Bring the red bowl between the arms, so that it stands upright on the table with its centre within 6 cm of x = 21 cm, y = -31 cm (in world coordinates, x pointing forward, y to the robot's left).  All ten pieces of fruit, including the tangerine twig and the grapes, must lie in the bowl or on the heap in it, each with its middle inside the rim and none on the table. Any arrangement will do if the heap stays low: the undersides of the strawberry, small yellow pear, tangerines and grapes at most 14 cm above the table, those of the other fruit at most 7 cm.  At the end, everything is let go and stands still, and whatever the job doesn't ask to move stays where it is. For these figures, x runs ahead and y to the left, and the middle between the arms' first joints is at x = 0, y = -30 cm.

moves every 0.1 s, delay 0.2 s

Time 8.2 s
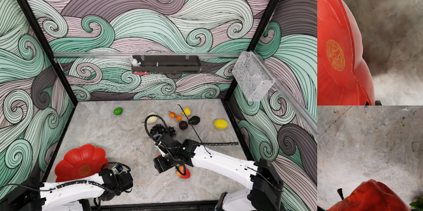C547 R507692330470593523584515552074 L427708312449576541559565452005

R536498515501495498490 L500499502
R536498515501494498490
R533499513501494498490
R529499510500494499490
R522499507500494499490
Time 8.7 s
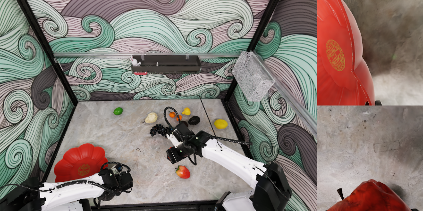C547 R522691340473593524585511551074 L427707313449575542558566453005

R513498502500494500490
R509497501500495501490
R508496502500496501490
R509496503501496502490
R508496504501497502490
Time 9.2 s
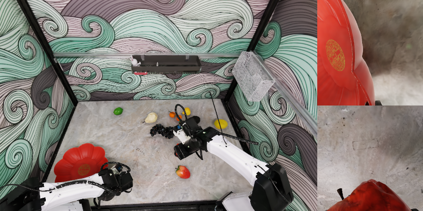C547 R530691344475594523584509553074 L427707313449575542558566453005

R506495504501497502490
R505495503501497502490
R505495503501497502490
R504495504501497502490
R501495502501498502490
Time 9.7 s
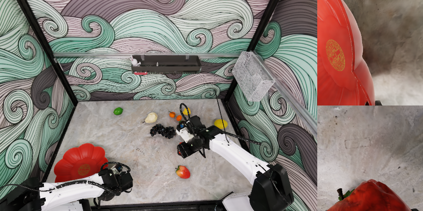C547 R534691346476594523584508554074 L427707313449575542558566453005

R499495501501498502490
R498495501500498502490
R498495501500498502490
R497495501
R497496501
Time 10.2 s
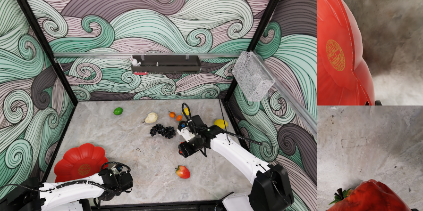C547 R535691347476594523584508554074 L427707313449575542559566453005

R498497500
R499498500
hold
hold
hold
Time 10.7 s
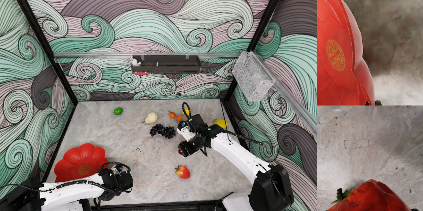C547 R535690347474594523583509555074 L427707313449575542559566453005

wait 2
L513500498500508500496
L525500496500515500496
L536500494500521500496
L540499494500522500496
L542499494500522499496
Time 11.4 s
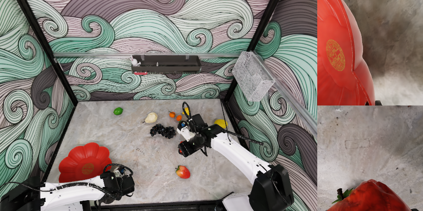C547 R535690347474594523583510555074 L431707312453575548553567447005

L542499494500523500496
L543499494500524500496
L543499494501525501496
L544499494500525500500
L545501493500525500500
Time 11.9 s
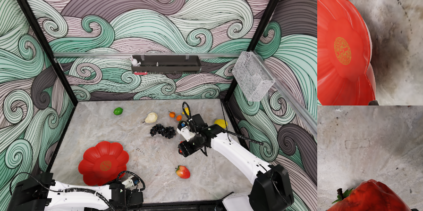C547 R535690347474594523583510555074 L448707310471574560533567433000

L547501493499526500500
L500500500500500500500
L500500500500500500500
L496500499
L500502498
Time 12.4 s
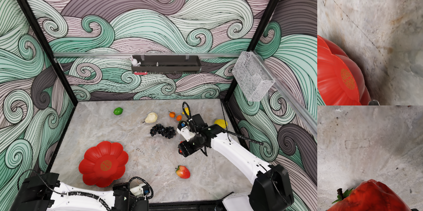C547 R535690347474594523583510555074 L459706309486573567515568428000

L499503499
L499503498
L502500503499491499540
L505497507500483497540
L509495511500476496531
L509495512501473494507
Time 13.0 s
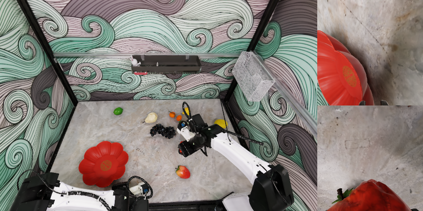C547 R535690347474594523583510555074 L459705310483572567518569430028

L504499513500471494500
L499503513500471495500
L494509512500470495500
L491514508499470495500
L488519506499472495500
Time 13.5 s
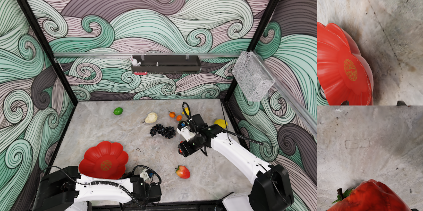C547 R535690347474594523583510555074 L463703317467571562543570443046

L487521505498473494500
L485525507498481495500
L486529509498488496500
L491525505498494497500
L492523503497497498500
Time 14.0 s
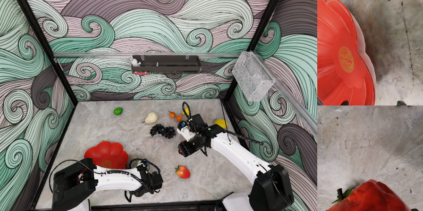C547 R535690347474594523583510555074 L458708322453571552561569460046

L495520504497499498500
L495517503497499499460
L497513501497499500460
L499510498497500500476
L499509497497500500495
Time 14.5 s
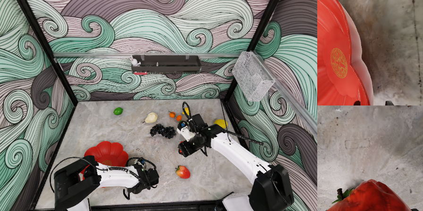C547 R535690347474594523583510555074 L455714325453573550564567463015

L498509497497499500500
L498509497497499500500
L498509497497499500496
L499509497497499500496
L499501496497499499496
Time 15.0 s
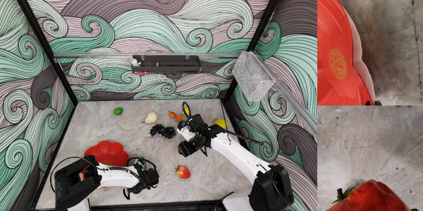C547 R535690347474594523583510555074 L455714325453572551563568462005

L499493496496498499496
L500484496496498498496
L500476496496498498496
L499477496
L498480498
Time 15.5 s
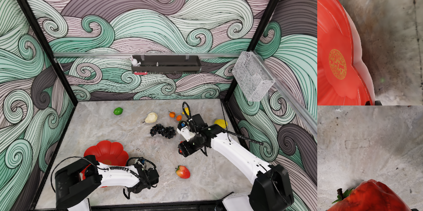C547 R535690347474594523583510555074 L455713325453573550563567462005

L495486498
L495488499
L497488500
L497488500
L498489500
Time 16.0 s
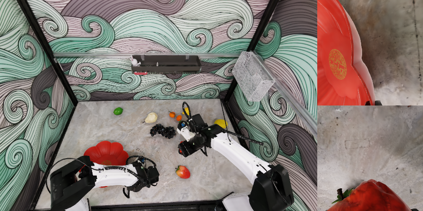C547 R535690347474594523583510555074 L455711324453575548565565461005

L498492500
L498496500
hold
hold
hold
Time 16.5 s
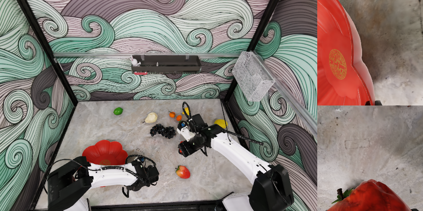C547 R535690347474594523583510555074 L454708324453574547564566461005

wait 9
L512499496501506500496
L524499491501511500496
L534498486501516500496
L539499484501518500496
L537501484500518502496
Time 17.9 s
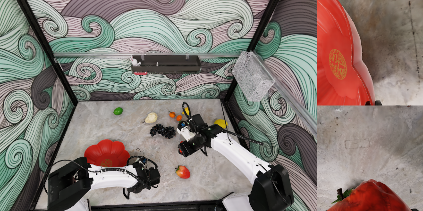C547 R535690347474594523583510555074 L458707323456574551562566458005

L536502484500518503496
L537502484500519503496
L538502484500519502496
L539502484500519502496
L540502484501519502496
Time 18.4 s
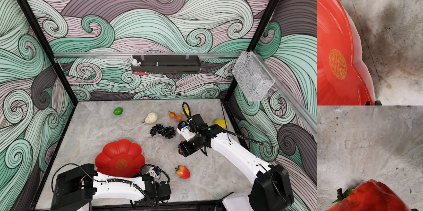C547 R535690347474594523583510555074 L474706316471574561550566444005

L540503483501520502496
L540504483501520502496
L540507484501520502496
L541511484501520502496
L534519488501515501496
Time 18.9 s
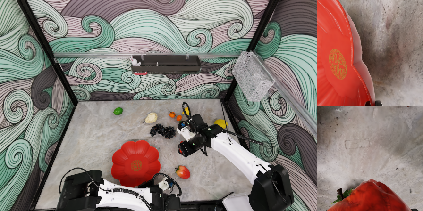C547 R535690347474594523583510555074 L489705310486573567535567434005

L526525491501510501496
L517525495500505500496
L512523497
L508516497
L505512497
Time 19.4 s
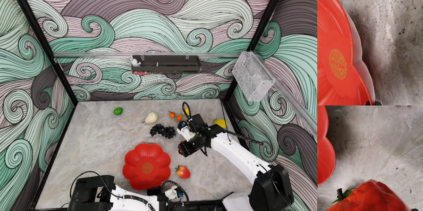C547 R535690347474594523583510555074 L498711307494573568524567430005

L502510497
L500510498
L500510498500502502536
L499511498500502502536
L499510497500501502524
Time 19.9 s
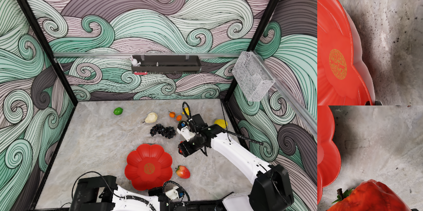C547 R535690347474594523583510555074 L499712307496573569526567430011

L499509496
L500505497
L500502498
L495493489
L490484479
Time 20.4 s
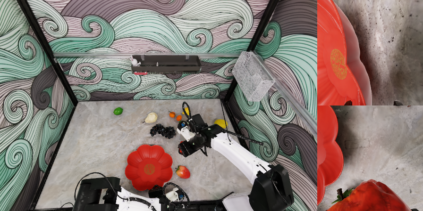C547 R535690347474594523583510555074 L499714307496572570523569431040

L481473473498498497540
L474462472496496494540
L467462490495494492521
L461469507495493492500
L461482522495493494500
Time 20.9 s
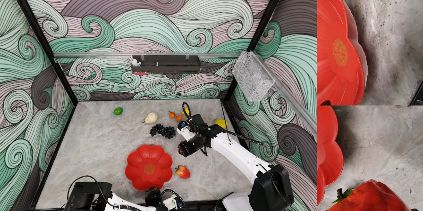C547 R535690347474594523583510555074 L496708298500572570524568430080

L465489531495493494500
L473493535495495493500
L480495535495497491500
L484496535496499490500
L487496535496500490500
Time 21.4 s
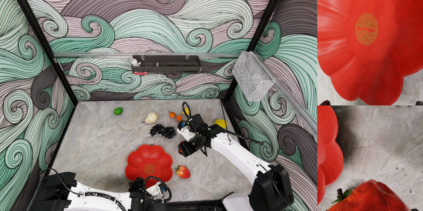C547 R535690347474594523583510555074 L480701308499574568536563431080

L489496535496501490500
L491495535496502489500
L492494535496503489500
L492494536497504488500
L494493536497504488500
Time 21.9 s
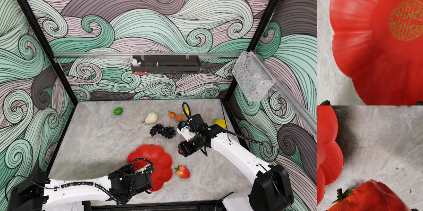C547 R535690347474594523583510555074 L469701324500576565546558433080

L494493536497505488500
L496492537498505487500
L496492537499505487500
L497491538500506486500
L497490539500506486500
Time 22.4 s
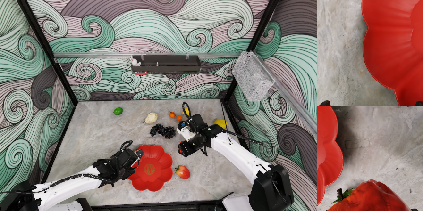C547 R535690347474594523583510555074 L458701339503579562555550433080

L497490540500506486500
L498487542501506486500
L500481546503506485500
L499478549505505484500
L498479549505505485500
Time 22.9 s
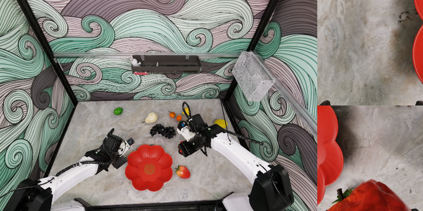C547 R535690347474594523583510555074 L448704352508582557562541433080

L496479548505505485500
L496479549505504486500
L495479549505504486500
L495479550505504486500
L494480549505503486500
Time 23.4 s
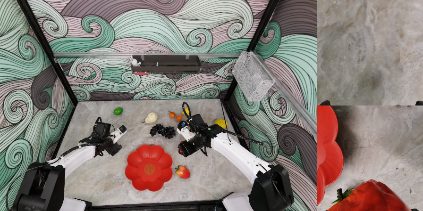C547 R535690347474594523583510555074 L440703367515582555569532435080

L494480549505503486500
L495481548504503486500
L495481548503503487500
L495483546502502487500
L494484545502502487500
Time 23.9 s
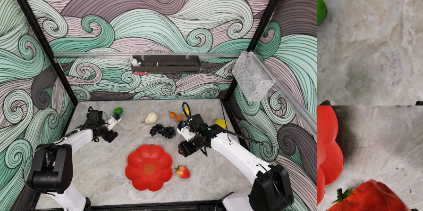C547 R535690347474594523583510555074 L433701385522580556574523437080

L494485544501501487500
L494486544501501487500
L495486544501501486500
L499487529501501488500
L499487526500501488500
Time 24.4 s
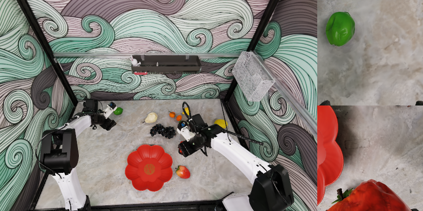C547 R535690347474594523583510555074 L428700403528578556578516439080

L500487524500501489500
L499486529501500489500
L499488519501500491500
L500490515501500491500
L500489515501501491500
